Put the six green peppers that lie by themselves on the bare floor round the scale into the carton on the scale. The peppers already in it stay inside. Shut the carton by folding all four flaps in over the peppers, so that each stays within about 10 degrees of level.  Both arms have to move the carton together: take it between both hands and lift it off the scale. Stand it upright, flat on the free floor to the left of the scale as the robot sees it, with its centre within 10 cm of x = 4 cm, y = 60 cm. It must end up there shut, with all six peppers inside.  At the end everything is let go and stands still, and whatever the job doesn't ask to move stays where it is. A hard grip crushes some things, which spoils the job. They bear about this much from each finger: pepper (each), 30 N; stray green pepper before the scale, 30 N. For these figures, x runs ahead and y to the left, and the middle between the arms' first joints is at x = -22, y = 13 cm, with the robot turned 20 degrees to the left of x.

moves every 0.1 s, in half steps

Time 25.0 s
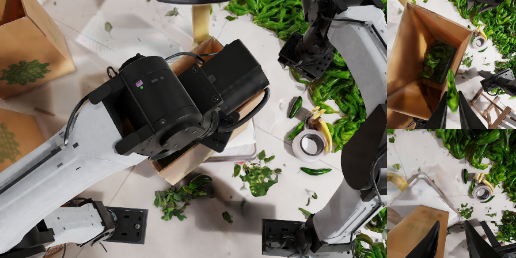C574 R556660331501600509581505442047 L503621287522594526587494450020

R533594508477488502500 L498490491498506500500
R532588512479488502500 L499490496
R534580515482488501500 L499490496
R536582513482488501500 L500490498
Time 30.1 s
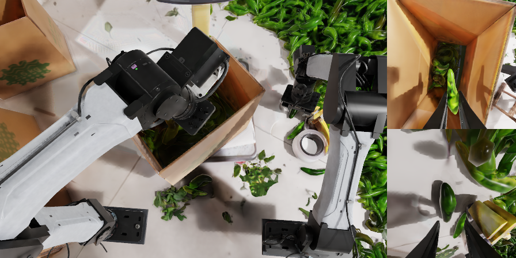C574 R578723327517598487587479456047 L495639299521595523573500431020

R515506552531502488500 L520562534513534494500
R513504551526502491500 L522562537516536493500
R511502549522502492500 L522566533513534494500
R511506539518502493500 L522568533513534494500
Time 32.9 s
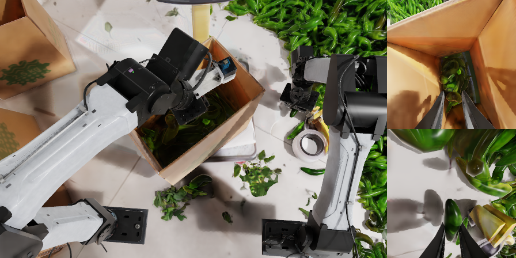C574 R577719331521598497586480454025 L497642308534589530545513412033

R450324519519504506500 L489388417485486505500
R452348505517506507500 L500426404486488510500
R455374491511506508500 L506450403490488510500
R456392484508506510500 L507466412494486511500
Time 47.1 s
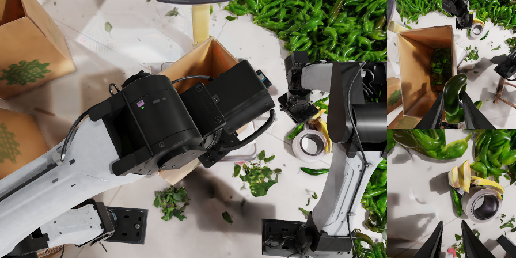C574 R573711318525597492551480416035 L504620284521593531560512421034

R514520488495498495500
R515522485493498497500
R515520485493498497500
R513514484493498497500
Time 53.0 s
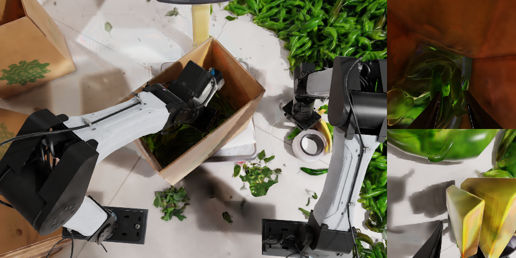C574 R580727317521597488559478422035 L504679308542589516577474442045

R496506499 L498512489494500501500
R496506499 L496510491
R498506500 L493510493
R498506500 L493508493
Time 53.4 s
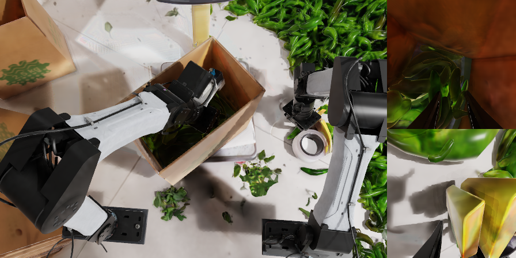C574 R580727317521597488559478422035 L504679308543589515577473443045

R498506500 L493508493
R498506500 L493506493
R498506500 L493506493
R498506500 L495506495
R498506500 L495504495
R498506500 L495504495
R498506500 L495504495
R496506499 L497504495
R498506500 L497504495
R498506500 L495504495
R498506500 L495504495
R498506500 L497504495
R496506499500500502495 L489474494
R498508500500500502495 L483446491
R498508498500500502493 L483442491
R498508498500500502493 L481418492504502501500
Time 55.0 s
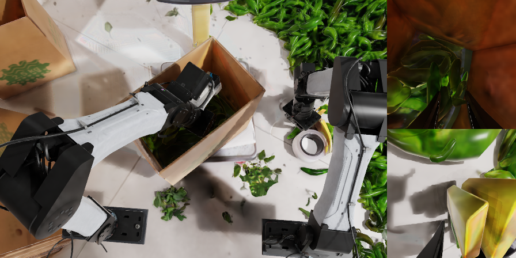C574 R580728317521597488559478422027 L500679303538592508579473445045

R498508500500500502493 L486392510513504496500
R496508501500500500493 L491364525522506490500
R496508501502500500493 L492352529531508488495
R496508501502500500493 L486358522532510490495
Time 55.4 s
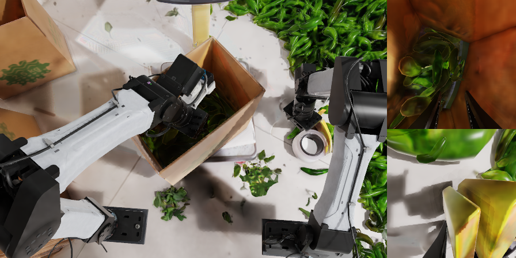C574 R581728316521597486558476422018 L495667300536593507578474443042

R495506503502500502493 L481376515530510491493
R493506505504500503493 L476380510532508494493
R493506507504500503494 L474380507534508494493
R493506507504500503495 L476382508536508495493
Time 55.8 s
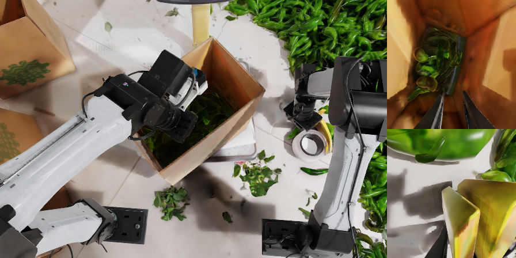C574 R581728316522597486559476423016 L489656295534594509577478439033

R493506505504502503495 L483378505538504495493
R493506505504502503507 L486378499540500495493
R493506505 L491382496540498495493
R489482506 L494376478540488491493
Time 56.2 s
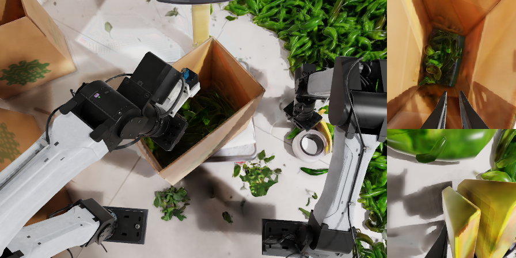C574 R581728316522597486559476423016 L485645290531593517576486437023

R484458507 L495372464539478487494
R478430510506502503500 L482384456534472484500
R470404511509502504500 L469400458526468482500
R470392511509500504500 L463420469520470481500
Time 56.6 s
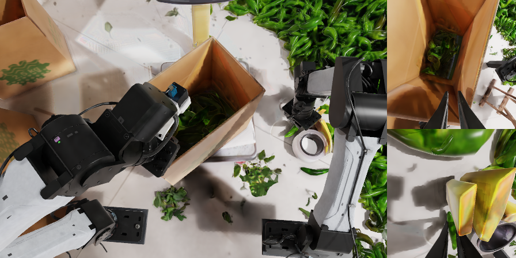C574 R578723316519597488560479423015 L481634279530592526581490442019

R472380509510502502500 L460436472516474483500
R473382501508502501500 L459446472512480482500
R471382491506502501500 L455452469510482481500
R478406486 L471460482511488484500
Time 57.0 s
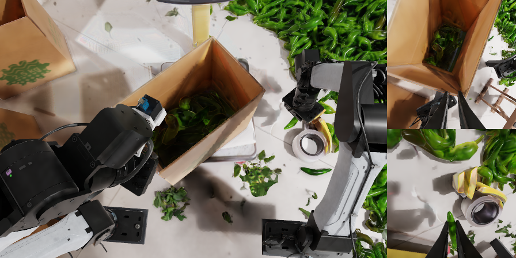C574 R574709319517598494561485422015 L472631271529592528586488450019

R478406486504502501500 L469470480509490483500
R477402483504502503500 L466476477507492483500
R473388481506502503500 L457480469505492483500
R478402488506502501500 L473476481507494483500
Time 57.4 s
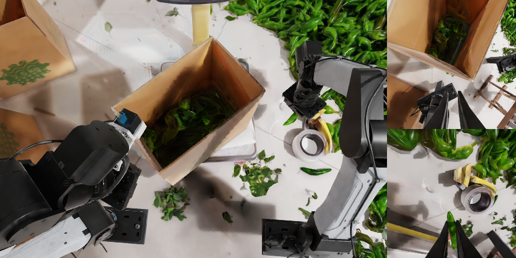C574 R571698319515599497562488422015 L464632265528592526588486454019

R478402486506502501500 L471480480507496483500
R477402479506502503500 L470488478505496483500
R475394481507502503500 L464496477503496482500
R478402488508502501500 L477490481507502483500
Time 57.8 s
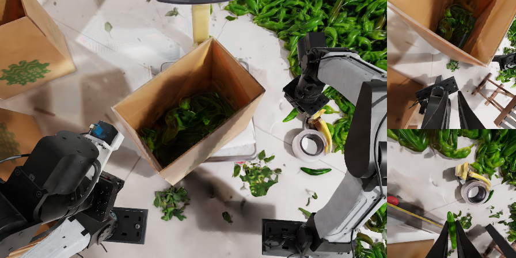C574 R567688318512599500562492422015 L456635260528593523591482462019

R482410488508502501500 L492494490511508484500
R485420491506502501500 L505498497515514485500
R487420493508502500500 L506502503517510485500
R488420498510502500500 L508496510519510485500
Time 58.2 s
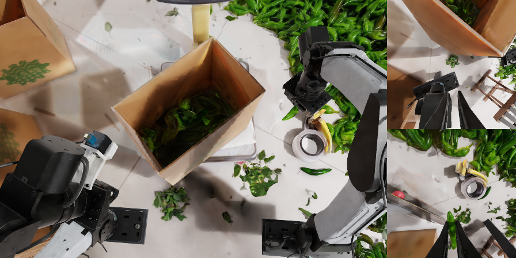C574 R565682317511599500563493422015 L453639256529594518590479463019

R490426498510502500500 L510490514521510486500
R493432497510502500500 L511486518523508486500
R494438497508502500500 L511484518525508486500
R492438499509502498500 L511484518525508488500
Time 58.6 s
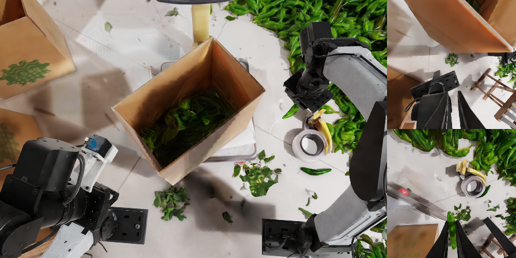C574 R564678317510599501563495422015 L453642255530594516590477463019

R492438500511502498500 L508484520525506488500
R492436500511502498500 L508486520524506490500
R496440499511502498500 L508482522524506490500
R498446500511502498500 L510478522524508490500
